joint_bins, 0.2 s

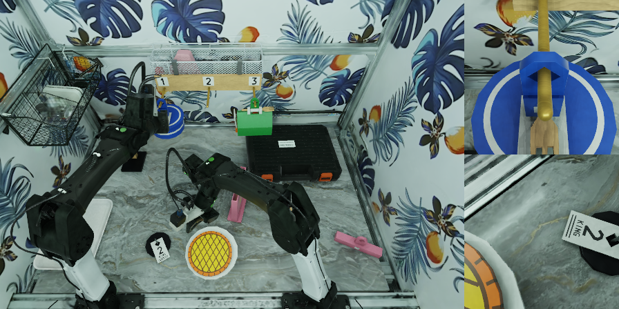R joints 48 119 103 -72 -39 -91, 195 69 138, -47 44 -76, 66 75 3, 0. L joints -11 103 97 -25 -15 -8, 519 188 294, 87 0 -50, 0 -100 0, 48. Camera -127 -58 898, 63 0 -78, -1 -100 0

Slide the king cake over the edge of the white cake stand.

128 125 120 134 128 129 1 128 128 128 128 128 128 132
